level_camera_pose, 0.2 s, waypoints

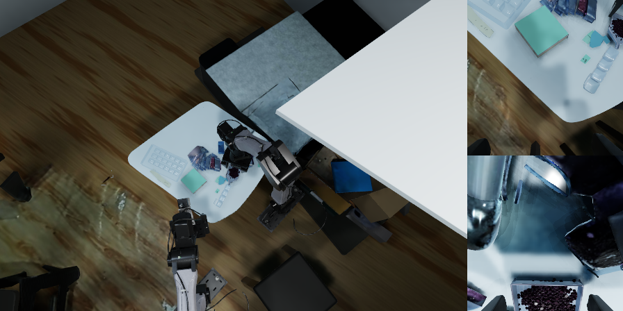R 2 1344 357, -9 97 -24, 95 1 -32, 64. L -153 1205 134, -2 82 57, 98 -8 16, 79. Camera 1368, 0 96 29, 100 0 0
R500836339491597476595501468064 L462801284498582557598492516079

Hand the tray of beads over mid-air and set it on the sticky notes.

R501837339493596474595498468053 L462801283498582557598492516078
